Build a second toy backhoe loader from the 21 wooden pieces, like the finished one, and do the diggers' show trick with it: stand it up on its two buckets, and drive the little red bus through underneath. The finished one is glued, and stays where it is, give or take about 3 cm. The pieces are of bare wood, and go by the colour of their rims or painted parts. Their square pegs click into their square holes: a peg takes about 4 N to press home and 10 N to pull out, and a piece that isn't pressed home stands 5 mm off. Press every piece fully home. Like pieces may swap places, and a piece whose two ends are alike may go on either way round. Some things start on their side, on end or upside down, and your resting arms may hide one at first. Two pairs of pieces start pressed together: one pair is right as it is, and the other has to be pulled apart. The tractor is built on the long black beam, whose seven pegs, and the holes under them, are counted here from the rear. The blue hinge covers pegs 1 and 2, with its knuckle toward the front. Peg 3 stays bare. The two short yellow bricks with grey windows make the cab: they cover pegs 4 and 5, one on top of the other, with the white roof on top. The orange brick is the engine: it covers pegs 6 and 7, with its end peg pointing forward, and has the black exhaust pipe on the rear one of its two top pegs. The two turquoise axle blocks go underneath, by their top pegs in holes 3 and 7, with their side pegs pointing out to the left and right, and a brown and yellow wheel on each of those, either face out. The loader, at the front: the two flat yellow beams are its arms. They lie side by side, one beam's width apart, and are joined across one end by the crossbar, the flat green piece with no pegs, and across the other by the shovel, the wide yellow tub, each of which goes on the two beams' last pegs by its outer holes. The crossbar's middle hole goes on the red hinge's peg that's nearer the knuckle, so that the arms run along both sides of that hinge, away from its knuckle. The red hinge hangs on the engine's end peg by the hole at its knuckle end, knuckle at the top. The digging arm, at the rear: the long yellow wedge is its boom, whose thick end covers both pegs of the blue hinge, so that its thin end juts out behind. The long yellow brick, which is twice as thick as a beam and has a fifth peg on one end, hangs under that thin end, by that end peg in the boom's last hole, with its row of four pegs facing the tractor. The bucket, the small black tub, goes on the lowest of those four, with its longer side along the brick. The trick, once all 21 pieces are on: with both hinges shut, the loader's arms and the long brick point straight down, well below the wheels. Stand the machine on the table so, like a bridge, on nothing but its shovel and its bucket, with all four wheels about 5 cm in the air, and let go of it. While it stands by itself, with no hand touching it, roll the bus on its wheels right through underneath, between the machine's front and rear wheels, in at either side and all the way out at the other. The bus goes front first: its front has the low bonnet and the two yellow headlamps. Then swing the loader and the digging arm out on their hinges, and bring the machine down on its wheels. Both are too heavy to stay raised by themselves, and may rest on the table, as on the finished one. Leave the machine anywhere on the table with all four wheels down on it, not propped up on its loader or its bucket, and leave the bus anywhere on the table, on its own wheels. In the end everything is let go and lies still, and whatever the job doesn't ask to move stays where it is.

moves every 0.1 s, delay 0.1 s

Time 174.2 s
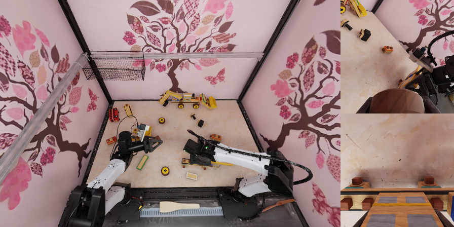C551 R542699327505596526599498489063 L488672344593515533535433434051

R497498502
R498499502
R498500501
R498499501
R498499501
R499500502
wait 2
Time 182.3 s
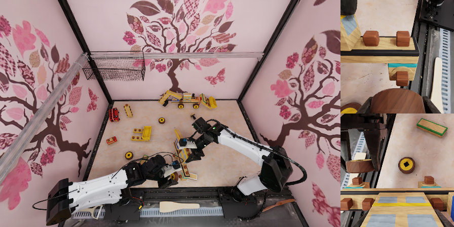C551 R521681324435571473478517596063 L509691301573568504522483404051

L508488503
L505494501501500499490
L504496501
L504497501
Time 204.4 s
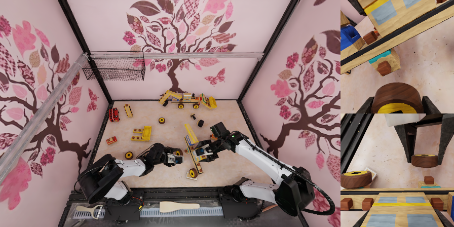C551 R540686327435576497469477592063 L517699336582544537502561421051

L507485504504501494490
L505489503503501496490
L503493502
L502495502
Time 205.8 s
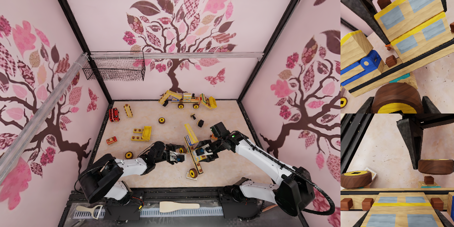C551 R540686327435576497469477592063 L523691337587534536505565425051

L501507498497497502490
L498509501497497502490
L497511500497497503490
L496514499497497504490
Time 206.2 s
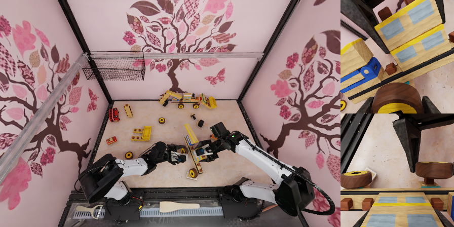C551 R540686327435576497469477592063 L523691336587535536505565424051

L496513499497497503490
L495512500497497503490
L495512501498497503490
L495510501498497503490
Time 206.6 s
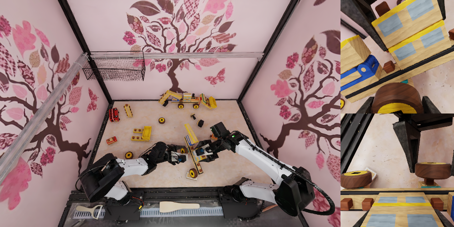C551 R540686327435576497469477592063 L523692337586536536505564423051

L495510500498497503490
L496509500498497503490
L496509501498497503490
L496509501498497502490
L496509501498497502490
L496509500498498502490
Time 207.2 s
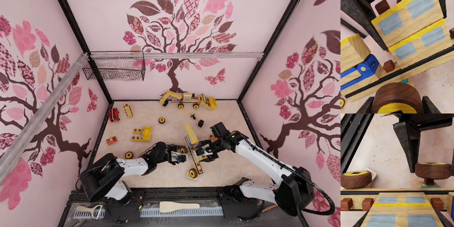C551 R540686327435576497469477592063 L523692337586536536505564423051

L496508500499498502490
L497508500499498502490
L497507500499498502490
L497507499
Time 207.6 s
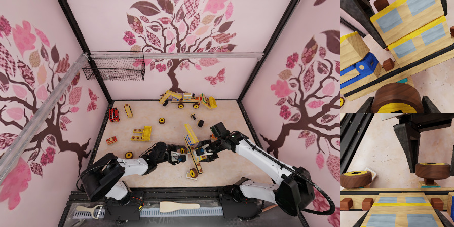C551 R540686327435576497469477592063 L523693337585537537506564423051

L497505499
L497505498
L498503499
hold
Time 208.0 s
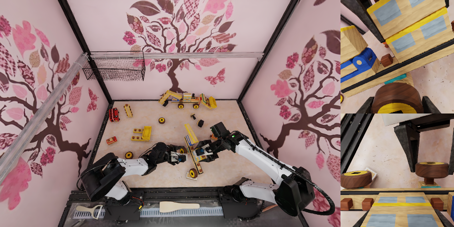C551 R540686327435576497469477592063 L522694337584538538506563423051

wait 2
L501500499
L501500498
L501500498499500500490
L501500498
L501500498
L501500498
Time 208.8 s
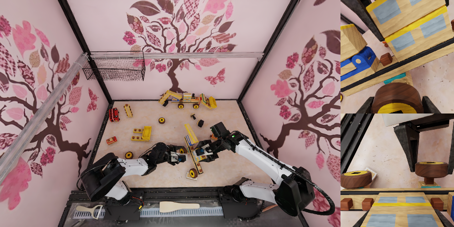C551 R540686327435576497469477592063 L522694337584538538507563422051

hold
L501500499
L501500499
hold
L501500500
L501501500
hold
L502500501
L502500501
L502500501
L502500502
L503499502
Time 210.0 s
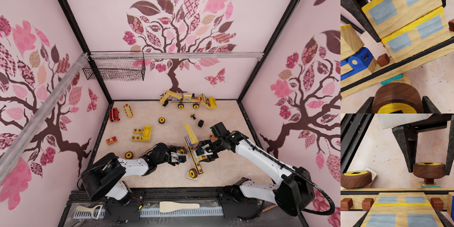C551 R540686327435576497469477592063 L522695337584539537506562422051

L503498502
L503497502
L503496502
L503496502
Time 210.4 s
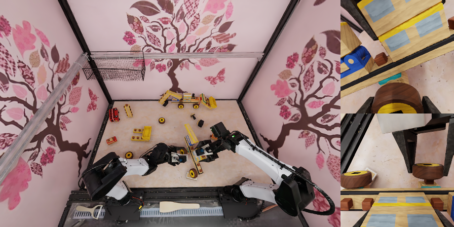C551 R540686327435576497469477592063 L523696337584540537506562422051

L503497502
L503497502
L503497502
L503497502
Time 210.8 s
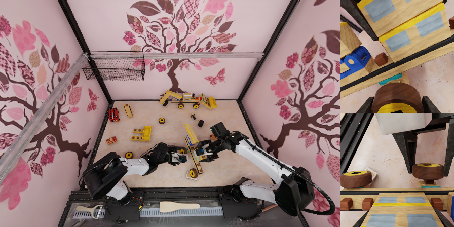C551 R540686327435576497469478593063 L523696337584540537505562422051

R499499500 L509492506502500497490
R497498499500499502490 L514487509503500495490
R496497498500498503490 L510492506502500497490
R493494496500497505490 L504497501501501498490
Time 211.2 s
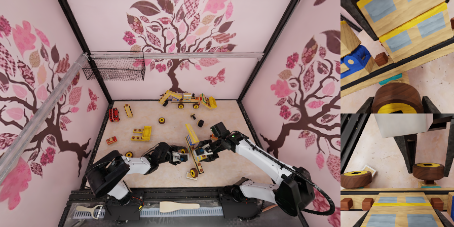C551 R541687328437578499471478593063 L525696338584540537506561421051

R489491494500495507490 L502497499
R487489494500494508490 L502498498
R486487493500493510490 L501499498
R484485492500492511490 L502499498
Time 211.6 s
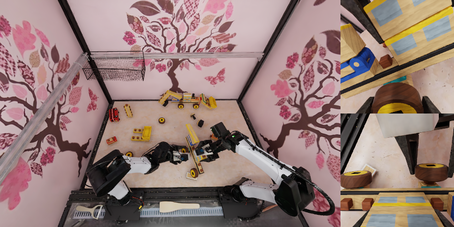C551 R541687328437578498471478593063 L525696338584539538506562422051

R484485492500492511490 L502499498
R484485493500492511490 L502499498
R484485492500492511490 L502499498
R484485492500492511490 L502499498
R484485493501492511490 L501500498
R484485493501492511490
R484485493501493511490
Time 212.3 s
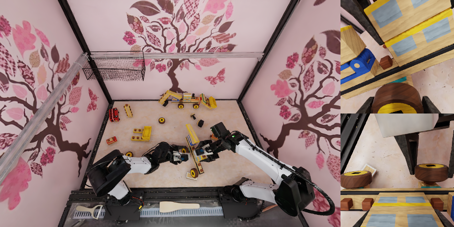C551 R541687328437578498471478593063 L525696338584539537506562422051

R484485493501493511490
R484485493501493511490
R484485493500493511490
R487488494500494509490 L499502500
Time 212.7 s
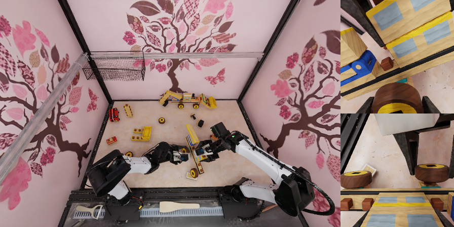C551 R541687328437578498471478593063 L526695338585538537506562422051

R490490496500495507490 L498502500
R492492497500496506490 L498503500
R494494498500497505490 L497503501
R494495498500498504490 L497503501500499501490
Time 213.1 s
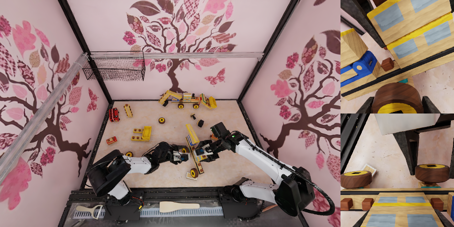C551 R541687328437578498471478593063 L526695338585538537507562422051

R495495498500498504490 L495502499
R495496499500498503490 L492501498
R496496499500498503490 L491501498
R495496499500498503490 L491501498
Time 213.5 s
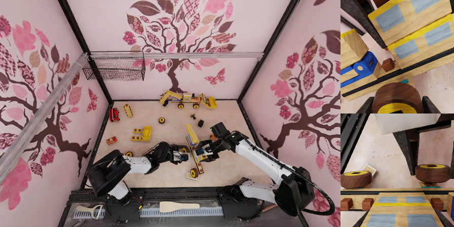C551 R541687328437578498471478593063 L526694338585537537507563422051

R496496499500498503490 L491502498
R496496499500498503490 L491504497
R496496499500498503490 L491505497
R496496499500498503490 L491505497
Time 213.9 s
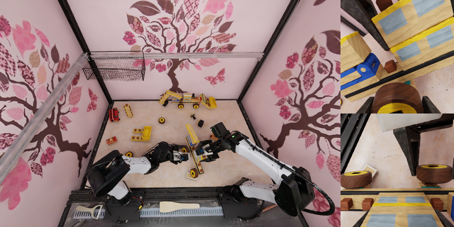C551 R541687327437577498470478593063 L526694338585536538507563423051

R497497500 L492506497
R498497501 L495507497
R498498501 L496508499498500502490
R499498501 L497508499498500502490
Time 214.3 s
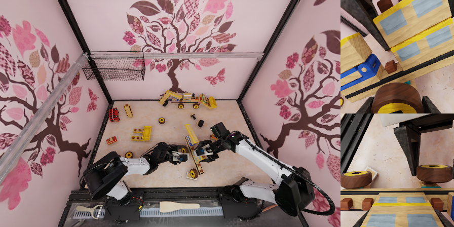C551 R541686327435576497469478593063 L525693338585536538508563423051

R499499501 L497508499498500502490
R499499502 L498507499
R499499502 L499506499
R499499502 L499506499
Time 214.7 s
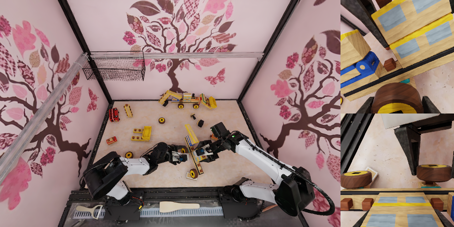C551 R541686327435576496469478593063 L524694338585537538507563423051

R499499502 L499505499
R499499502 L499504499
R500499502 L500503499
R500499502 L500503499
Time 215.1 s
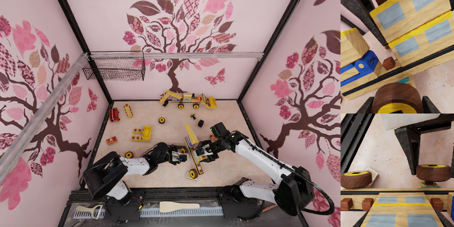C551 R540686327435576496469479593063 L524694337585537538507562422051

R500499502 L501502499
R500499502 L501502499
R500498502
R500498502
R500498502
R500498502
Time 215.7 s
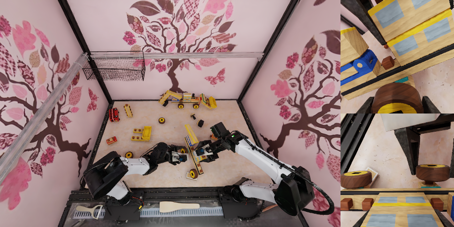C551 R541686327435576496469479593063 L524695337585538537507562422051

R500498502
R499498501 L500498501
L501497501
L501497501
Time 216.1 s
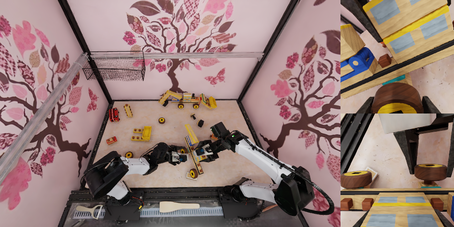C551 R541686327435576496469478593063 L524695337584539537506562422051

L496490499502500498490
R499499500 L492485498503500497490
R499499499 L492485496503500497490
R500502498 L494491497501500499490
R504505498 L497499498
R505506498499501497490 L498499499
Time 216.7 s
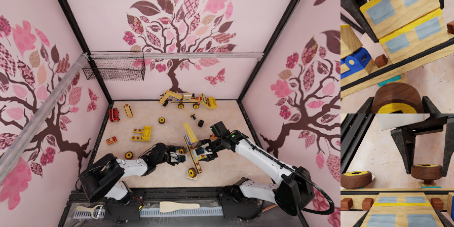C551 R539684328433574497469476592063 L522694337584538538507562422051

R505506497499501497490 L499498500
R505506498499501497490 L497498500501501499490
R505506498499501497490 L494499500501502499490
R505506498499501497490 L492500499
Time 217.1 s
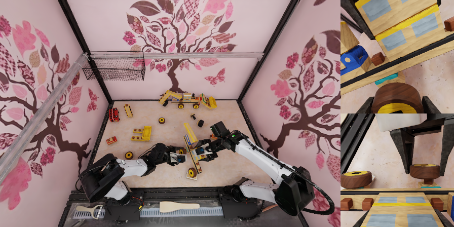C551 R539684328433574497469476592063 L521695336584539537506561421051

R505507498499501497490 L492500499501503498490
R505507498499501496490 L495497500502502498490
R505507498499501496490 L498494501502502498490
R505507498498501497490 L501492502503501497490
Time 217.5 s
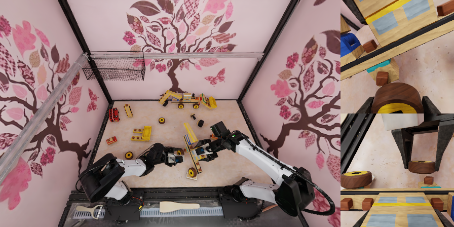C551 R539684327433574497469475592063 L518698336584541535504560420051

R505507498499501497490 L501492503503500497490
R504506499499501497490 L500492504503500497490
R503505500 L500491504503500497490
R502502501 L500491504503500497490
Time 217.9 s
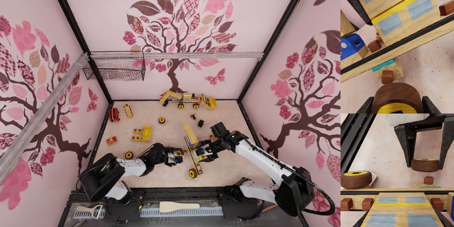C551 R540685327434575496469477592063 L518698336584541535504559420051

L501491504503500497490
L501491504503500497490
L501491504503500497490
L501491503503500498490
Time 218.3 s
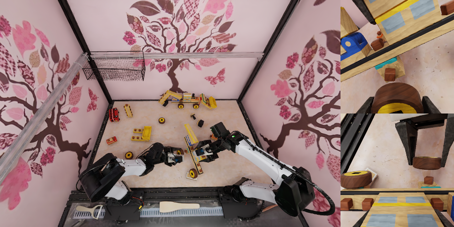C551 R540685327435576497469477592063 L518697336585540535505560420051

L501493502503500498490
L501495501
L501495501
L500497500
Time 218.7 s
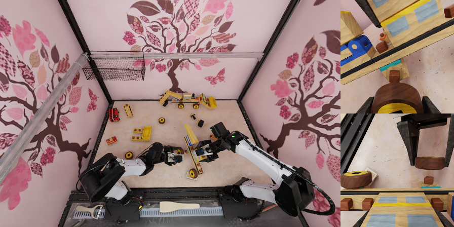C551 R540685327435576497469477592063 L518696337585538536506561421051

hold
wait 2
L499494499508502502490
L497489499515505504490
L495489498520508507490
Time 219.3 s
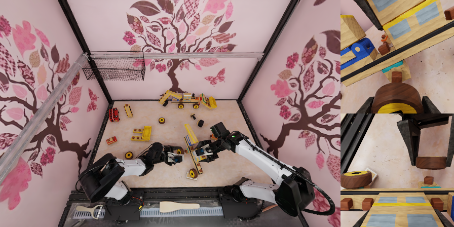C551 R540685327435576497469477592063 L518695337586537536505564424051

L494493497522509510490
L493500496521509512490
L492503495521509513490
L494504496520509513490
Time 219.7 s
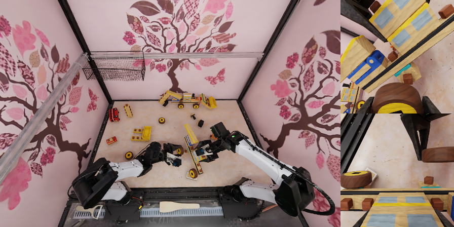C551 R540685327435576497469477592063 L517689337587533538495581441051

L496502497520509513490
L504505500513507510490
L510507503507505507490
L515507506503503504490
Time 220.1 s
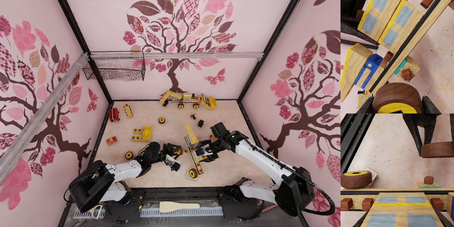C551 R540686327435576497469477592063 L516690336586535537482589458051

L515504507
L510501505501501501490
L505499504500500500490
L502502504
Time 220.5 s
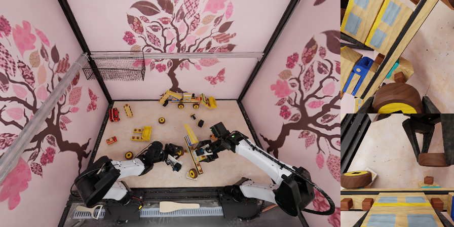C551 R540686327435576496469477592063 L518693337586537536479588458051

L501504503499499501490
L501505502
L501506502
L501506503
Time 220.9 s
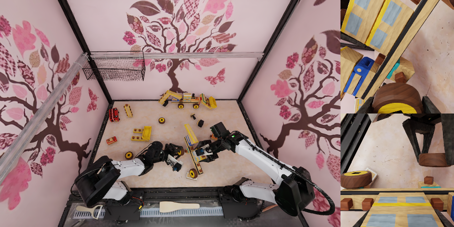C551 R540686327435576496469477592063 L518692337586537536479589459051

L501506503498499501490
L501505503
L501504503
L501504504
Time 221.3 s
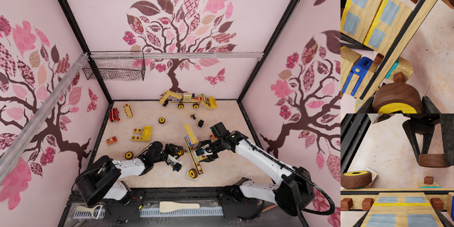C551 R540686327435576496469477592063 L518693337586537536479589459051

L501504503
L501502503
L501499503
L501498503
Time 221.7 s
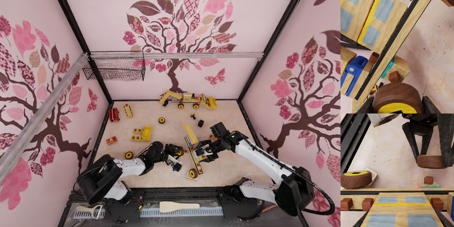C551 R540686327435576496469477592063 L518695337585539536478588457051

L501497502
L502497501
L501497501
hold
